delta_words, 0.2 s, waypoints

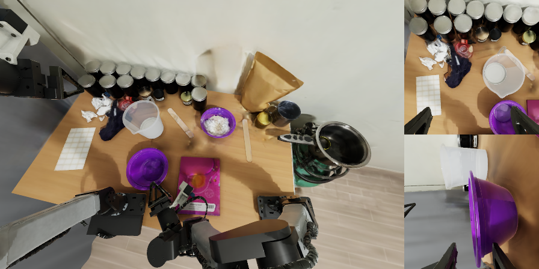R -170 504 8, -52 10 85, 3 99 -10, 43. L -349 247 227, 0 86 51, 100 3 -4, 93. Camera 572, 0 92 38, 100 0 0

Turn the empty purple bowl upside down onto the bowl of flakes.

R close 11
